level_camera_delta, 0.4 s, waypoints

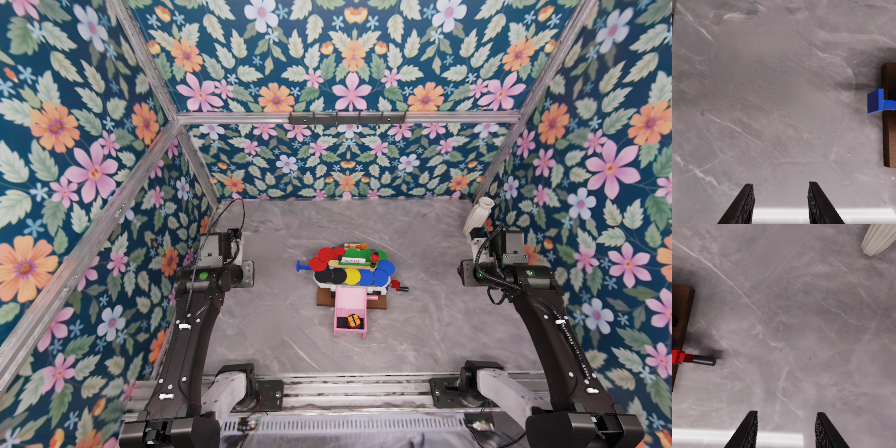R 369 675 388, -1 83 56, 100 0 2, 36. L -257 671 383, -1 82 57, 100 0 1, 35. Camera 883, 0 77 64, 100 0 0

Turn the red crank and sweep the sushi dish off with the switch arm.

R499498504502500500500 L500500501500500500501
